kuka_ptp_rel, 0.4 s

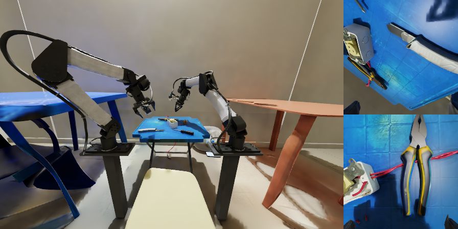R joints 24 139 134 -74 -26 -61, 435 -36 117, -2 48 -88, 100 -4 -5, 88. L joints -37 58 46 -49 0 116, 202 161 147, 39 -28 -88, -37 82 -43, 88. Camera -417 2 301, 97 0 -26, 0 -100 0

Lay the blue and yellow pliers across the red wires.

R: PTP_REL {A1 -0.04, A2 -0.22, A3 -0.56, A4 0.26, A5 -0.10, A6 -0.04}
R: GRIP(88.5)
L: GRIP(87.8)
